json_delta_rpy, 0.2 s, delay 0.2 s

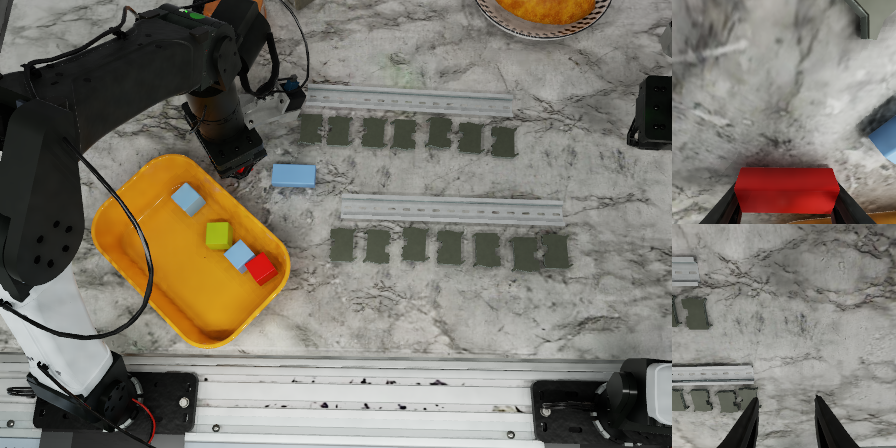R 296 -326 134, 18 0 -98, -7 -100 -1, 38. L 329 183 15, -3 8 -100, -84 -54 -2, 58. Camera 7 -6 712, 30 6 -95, 2 -100 -5

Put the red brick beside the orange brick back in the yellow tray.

{"left": {"position": {"x": -1.2, "y": 0.4, "z": 27.9}, "rotation": {"roll": 0.2, "pitch": 0.3, "yaw": 0.0}, "grip": 0.55}}
